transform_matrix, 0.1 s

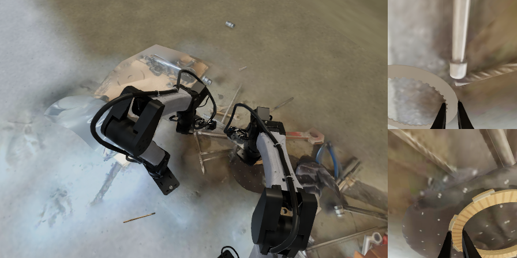R 293 50 41, 0 -4 -100, 99 11 0, 12. L 186 297 14, -3 0 -100, -71 -71 2, 13. Camera 0 0 812, 24 32 -92, 79 -61 0
right matrix: -0.106 0.994 0.002 0.293 0.994 0.106 -0.036 0.050 -0.036 -0.002 -0.999 0.041; gripper: 0.012
left matrix: 0.706 -0.708 -0.028 0.186 -0.708 -0.706 0.003 0.297 -0.022 0.018 -1.000 0.014; gripper: 0.013

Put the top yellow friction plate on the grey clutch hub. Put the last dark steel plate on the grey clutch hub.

right matrix: -0.061 0.998 0.008 0.280 0.998 0.062 -0.020 0.045 -0.020 0.007 -1.000 0.076; gripper: 0.000
left matrix: 0.706 -0.708 -0.019 0.190 -0.708 -0.706 0.005 0.298 -0.017 0.010 -1.000 0.047; gripper: 0.003
